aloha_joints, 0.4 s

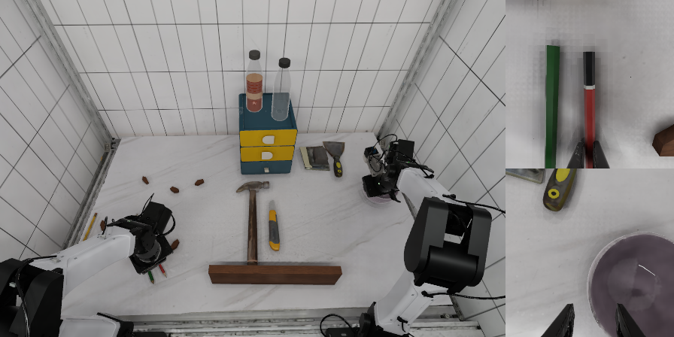R joints -16 101 72 -31 -5 -26, 422 -411 90, 49 -5 -87, 15 -98 14, 36. L joints -16 79 37 -41 -10 -53, 222 267 14, 17 12 -98, 59 -81 0, 6. Camera -93 -14 805, 64 -1 -77, -2 -100 0
[-0.286, 1.381, 0.646, -0.708, -0.171, -0.925, 0.07, -0.283, 1.765, 1.259, -0.545, -0.095, -0.446, 0.38]

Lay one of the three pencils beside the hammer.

[-0.282, 1.327, 0.753, -0.868, -0.171, -0.929, 0.00, -0.283, 1.765, 1.259, -0.545, -0.095, -0.446, 0.39]
